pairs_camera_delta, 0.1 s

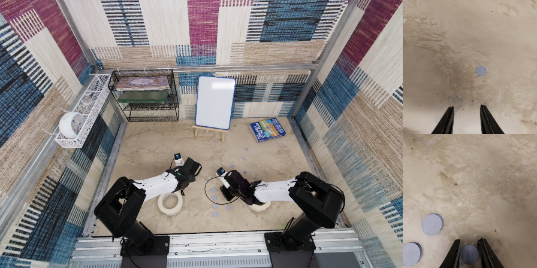R 114 275 926, -38 17 91, 76 -51 41, 21. L -88 211 932, -5 8 99, 96 -28 8, 32. Camera 908, -2 -63 -78

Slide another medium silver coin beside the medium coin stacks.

R: position x=+14 y=+8 z=-4 rotation rx=-0.5 ry=+1.4 rz=+0.0 grip=-1 | L: position x=+0 y=+0 z=+0 rotation rx=+0.1 ry=+0.0 rz=+0.0 grip=+1
